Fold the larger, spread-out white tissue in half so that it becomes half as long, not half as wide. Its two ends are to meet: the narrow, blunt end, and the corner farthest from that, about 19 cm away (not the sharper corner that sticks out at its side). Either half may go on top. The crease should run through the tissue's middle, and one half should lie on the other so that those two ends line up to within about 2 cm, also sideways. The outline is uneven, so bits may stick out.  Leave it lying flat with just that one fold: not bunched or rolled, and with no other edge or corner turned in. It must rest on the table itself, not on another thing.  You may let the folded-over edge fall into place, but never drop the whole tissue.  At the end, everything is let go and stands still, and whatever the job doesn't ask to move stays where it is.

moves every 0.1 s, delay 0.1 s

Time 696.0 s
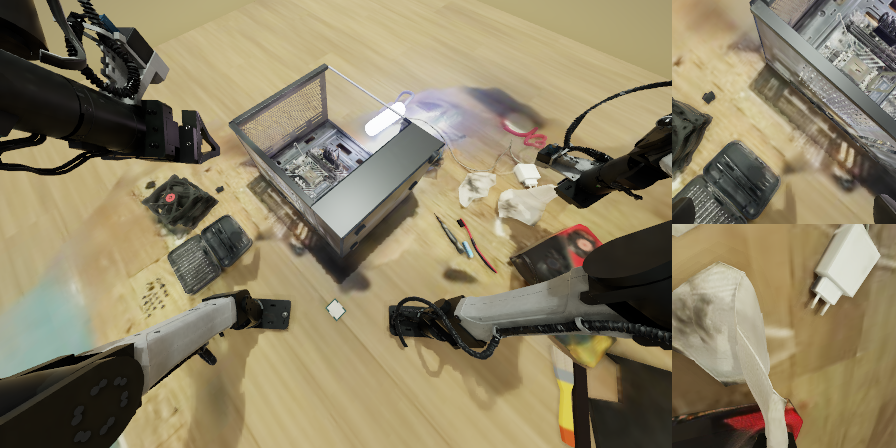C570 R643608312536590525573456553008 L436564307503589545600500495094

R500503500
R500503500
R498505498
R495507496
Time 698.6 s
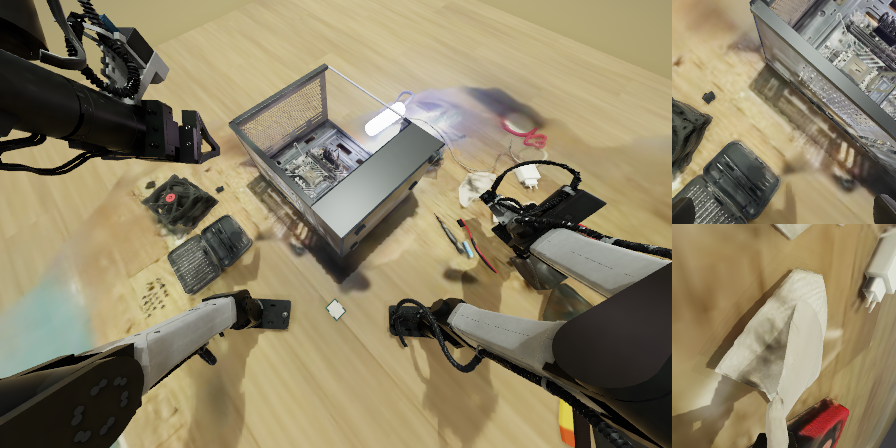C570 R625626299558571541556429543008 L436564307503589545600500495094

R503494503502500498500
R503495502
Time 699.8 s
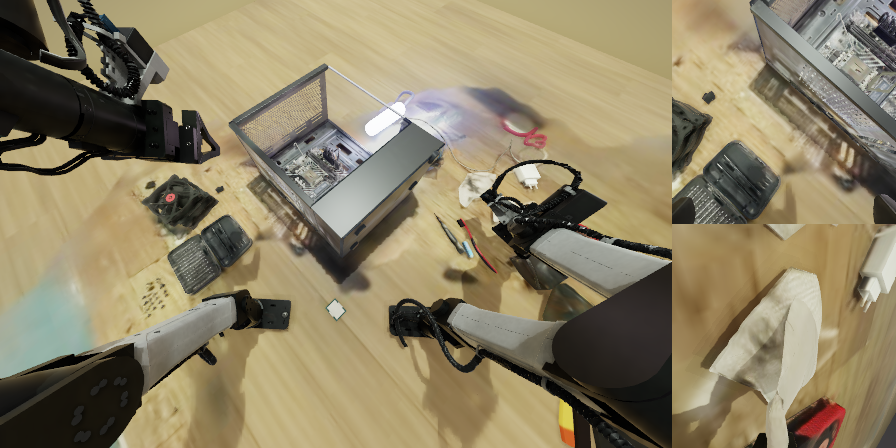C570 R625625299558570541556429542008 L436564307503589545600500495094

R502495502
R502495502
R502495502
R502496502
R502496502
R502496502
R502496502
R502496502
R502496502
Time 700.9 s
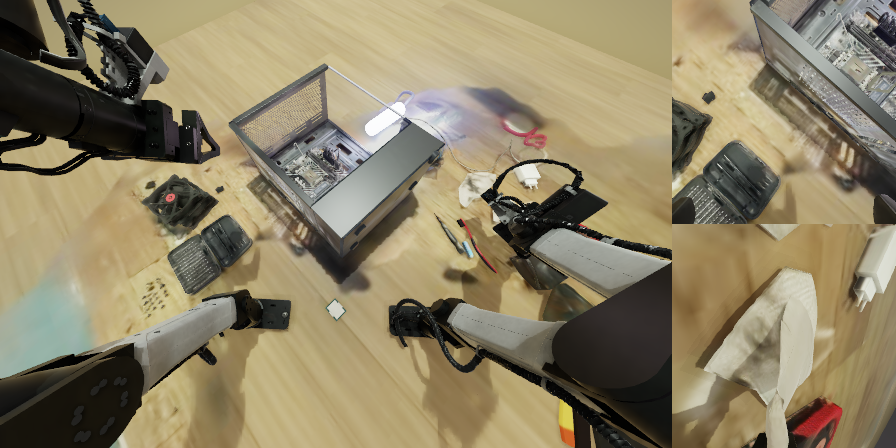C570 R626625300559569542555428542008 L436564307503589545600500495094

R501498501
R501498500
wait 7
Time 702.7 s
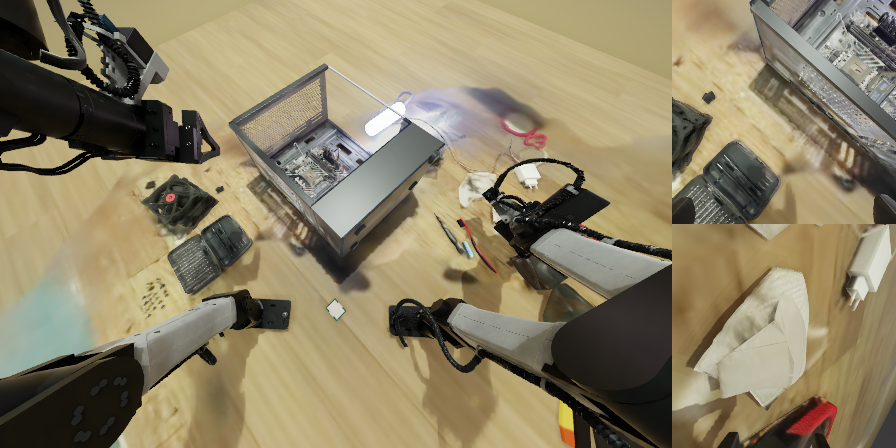C570 R626624300560568543554427541039 L436564307503589545600500495094

R488460492492496510500
R485449491490495514500
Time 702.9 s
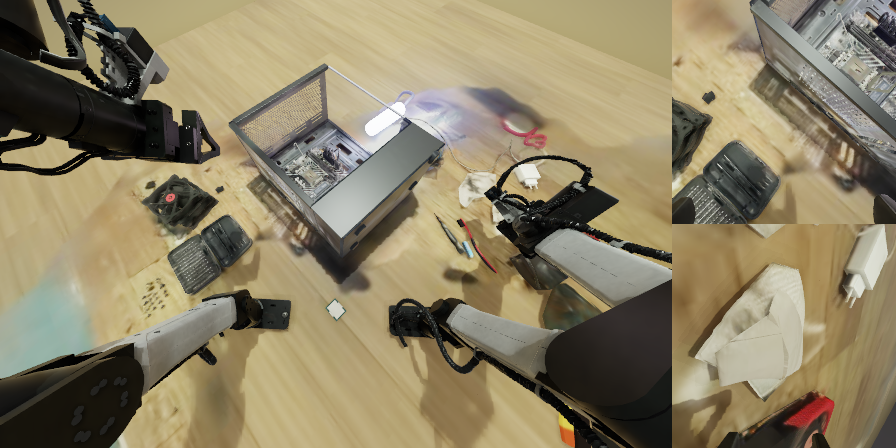C570 R626619299559569542555427541039 L436564307503589545600500495094

R482461489488494515500
R478480484486494517500
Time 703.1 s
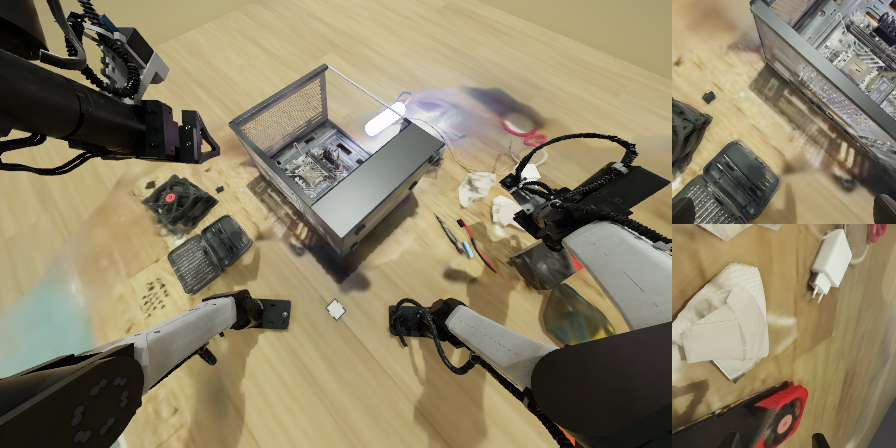C570 R626606301558569543555427541039 L436564307503589545600500495094

R479505482486495516500
R482514484489496513500
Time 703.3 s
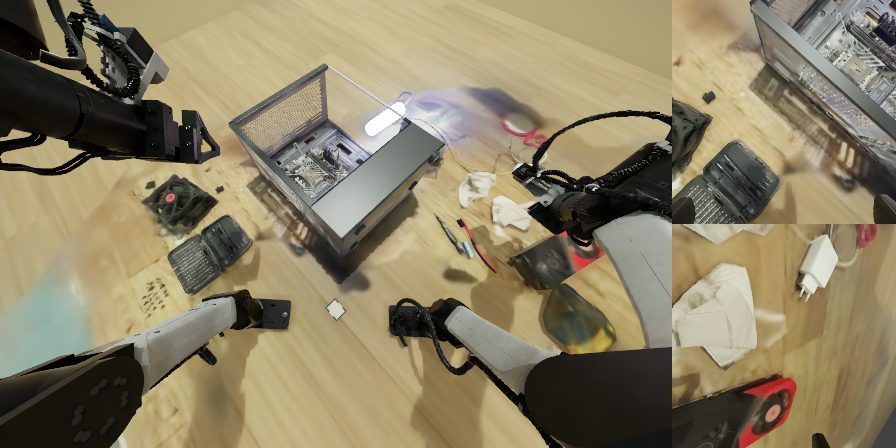C570 R625601300555573542557431545039 L436564307503589545600500495094

R487512490492497510500
R491507494495497507500
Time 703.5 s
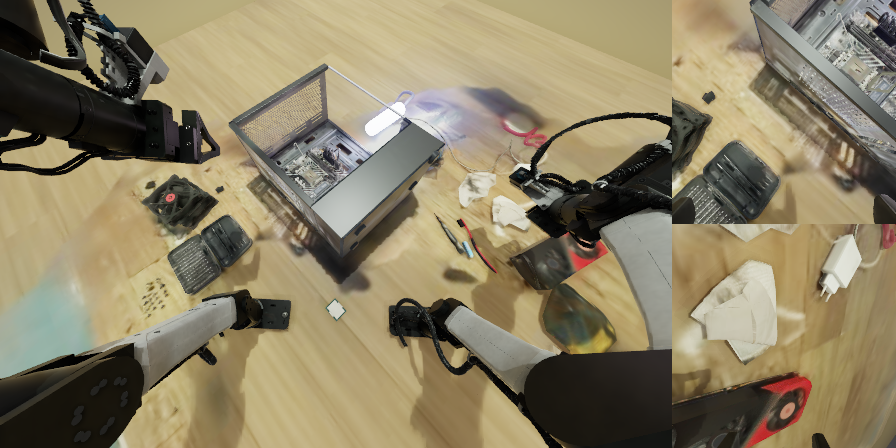C570 R623603298551577538560436549039 L436564307503589545600500495094

R494504496497498505500
R495502498498498505500
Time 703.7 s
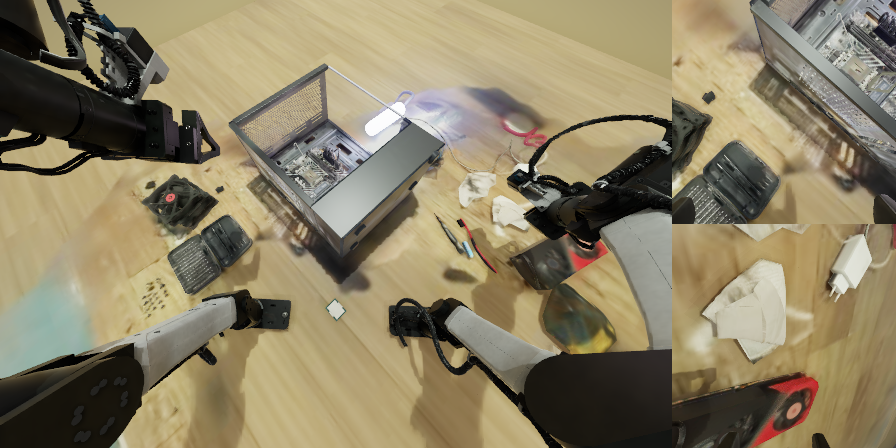C570 R622604297550578537561438550039 L436564307503589545600500495094

R495502499498498504500
R495502499498498504500
R496502499498498504500
R496502499498497504500
R496502499498497504500
R496502499498498504500
R496502499498498504500
R496502498498498504500
R496502498498498504500
R496502498498498504500
R496502499498498504500
R496502499498498504500
R496502498498498504500
R496502498498498504500
R496502498498498504500
R496502499498498504500
R496502498498498504500
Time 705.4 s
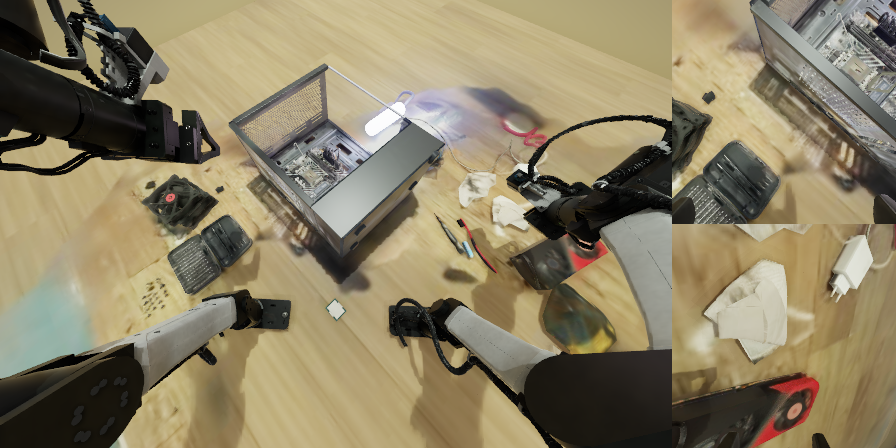C570 R622604297549579537561438550039 L436564307503589545600500495094

R497501499498498504500
R497500500499498503500
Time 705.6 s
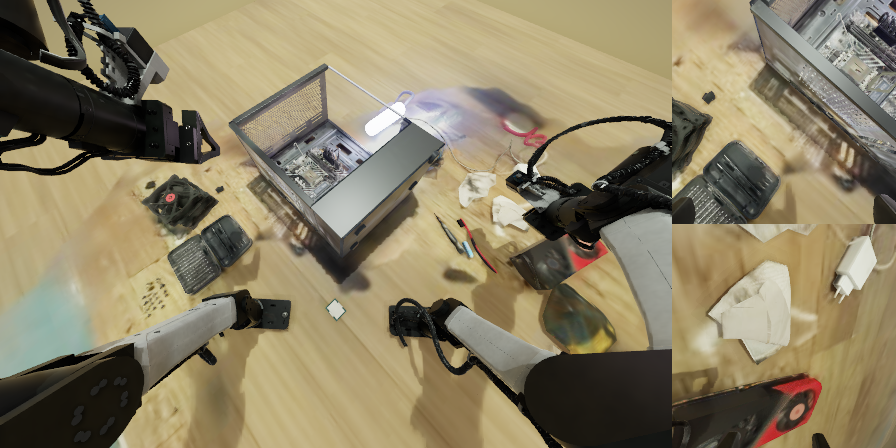C570 R621604297549579537561439550039 L436564307503589545600500495094

R498500500499498503500
R498500500499498503500
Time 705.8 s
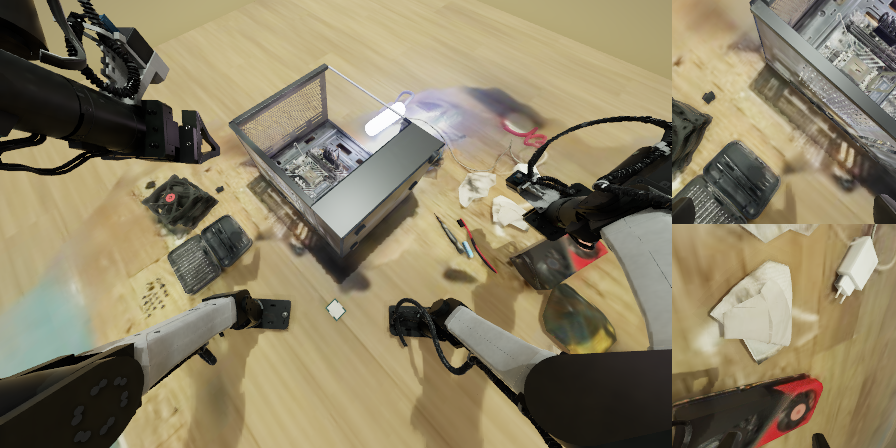C570 R621604297548579537561439550039 L436564307503589545600500495094

R498500500499498502500
R498499500499498502500
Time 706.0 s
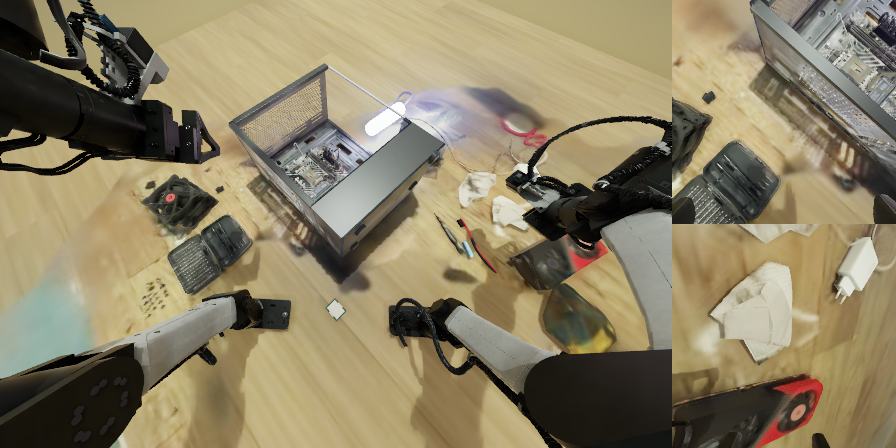C570 R621604297548579537561439551039 L436564307503589545600500495094

R498499500499498502500
R498499500499499502500
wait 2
R498500500499498502500
R498500500499499502500
hold
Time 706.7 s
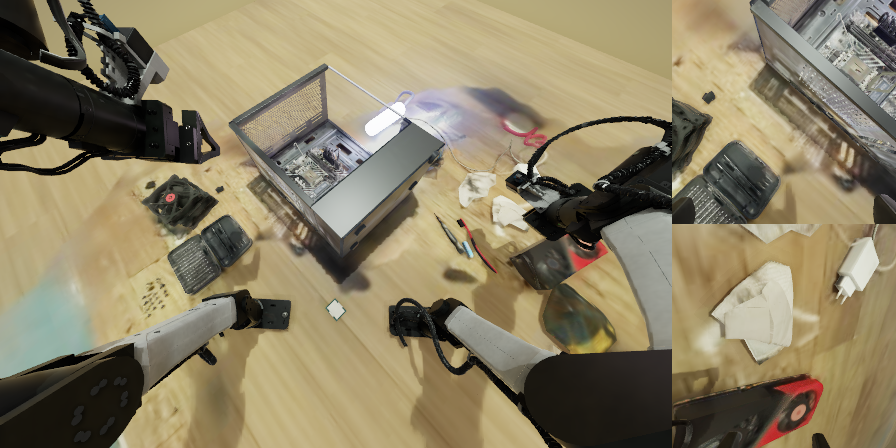C570 R621604297548580537561440551039 L436564307503589545600500495094

hold
hold
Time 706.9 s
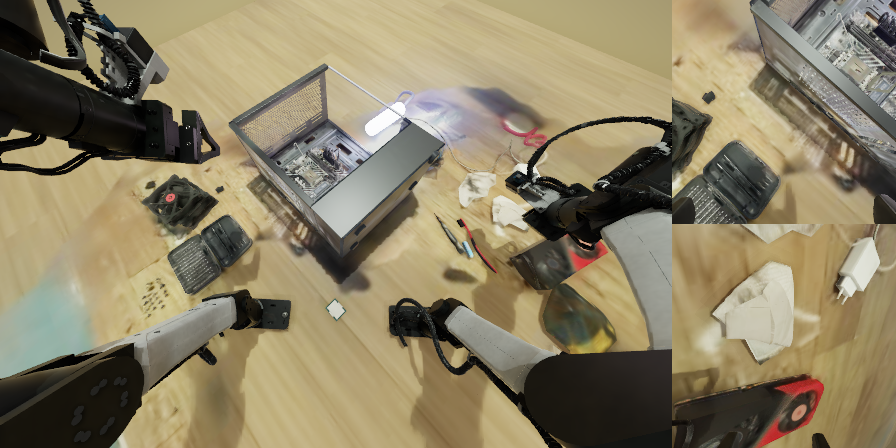C570 R621604297548580537561440551039 L436564307503589545600500495094

done
